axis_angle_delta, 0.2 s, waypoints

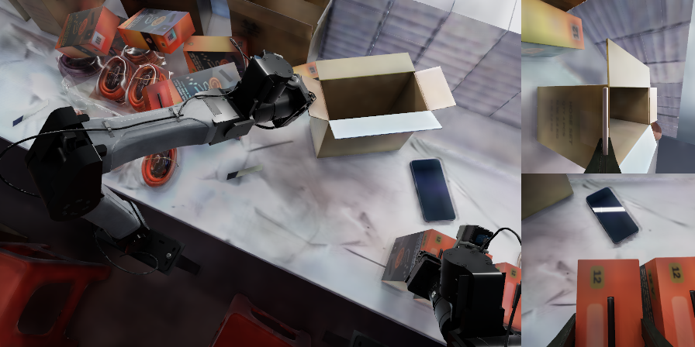R 204 -265 165, 62 0 -78, 0 -100 0, 51. L 417 78 197, 75 -43 -50, 32 -43 84, 2. Camera 2 -2 805, 32 15 -93, 43 -90 0

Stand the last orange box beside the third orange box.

right position: 0.0 0.2 -0.7; rotation: -0.29 0.88 0.38 1.3; gripper: 1.0
left position: 0.6 1.2 0.0; rotation: -0.10 -0.73 0.68 3.5; gripper: 0.0
